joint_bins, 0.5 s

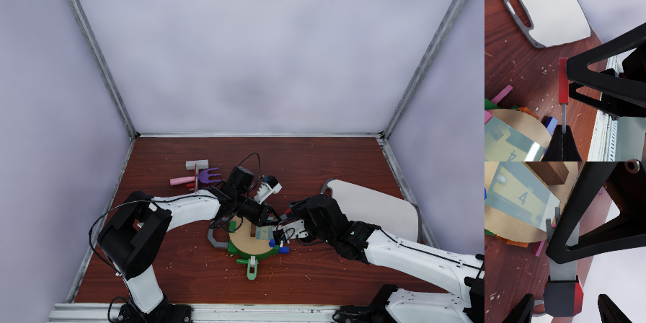R joints 43 67 33 -6 11 -81, 266 -94 133, 67 38 -63, 55 30 77, 59. L joints -38 98 57 -7 43 -12, 249 -42 124, -6 -83 -55, -67 -38 64, 3. Camera -155 47 862, 66 2 -75, 1 -100 -2

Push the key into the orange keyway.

103 120 170 48 98 123 157 128 128 128 128 128 128 0
